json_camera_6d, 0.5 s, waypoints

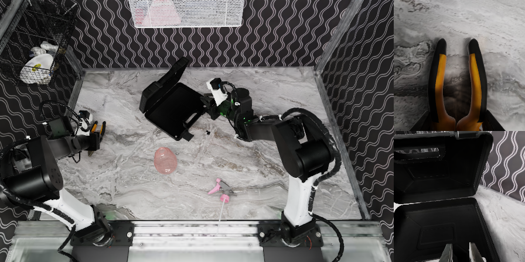R 31 -128 909, -69 -46 56, 71 -60 38, 17. L -414 28 961, 6 -14 99, 100 4 -5, 49. Camera 852, -2 -51 -86
{"right": {"position": [0.031, -0.128, 0.909], "rotation": [-0.164, -0.658, -0.735, 0.706, -0.599, 0.379], "gripper": 0.017}, "left": {"position": [-0.414, 0.028, 0.961], "rotation": [0.028, -0.990, -0.141, 0.998, 0.035, -0.053], "gripper": 0.049}}

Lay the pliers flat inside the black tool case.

{"right": {"position": [0.074, -0.067, 0.884], "rotation": [-0.344, -0.741, -0.576, 0.692, -0.615, 0.378], "gripper": 0.011}, "left": {"position": [-0.410, 0.025, 0.936], "rotation": [0.013, -0.995, -0.097, 0.997, 0.020, -0.075], "gripper": 0.036}}
